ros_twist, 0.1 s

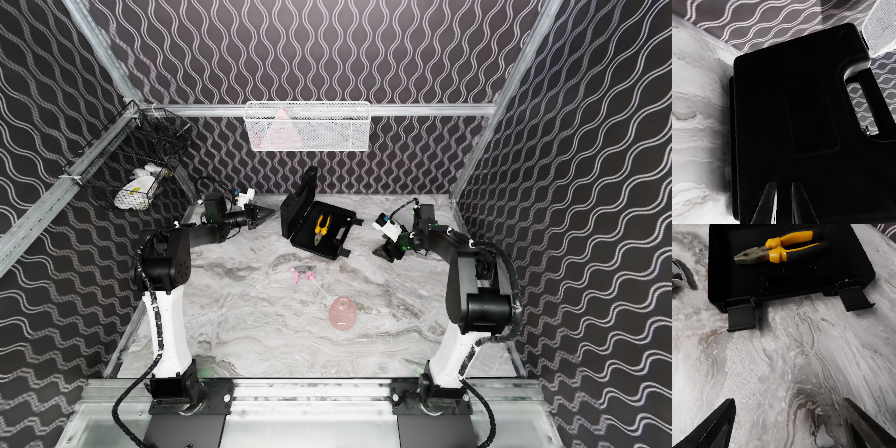R 429 -217 85, 38 61 -70, 85 -53 -1, 75. L 543 173 120, 39 -91 -15, -28 -27 92, 13. Camera -56 -62 799, 63 0 -78, 0 -100 0

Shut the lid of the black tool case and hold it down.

right_twist: {linear: {x: 0.000, y: 0.000, z: 0.000}, angular: {x: 0.00, y: 0.00, z: 0.00}}
right_gripper: {position: 0.075}
left_twist: {linear: {x: 0.073, y: -0.047, z: -0.015}, angular: {x: -0.38, y: 0.19, z: 0.04}}
left_gripper: {position: 0.012}
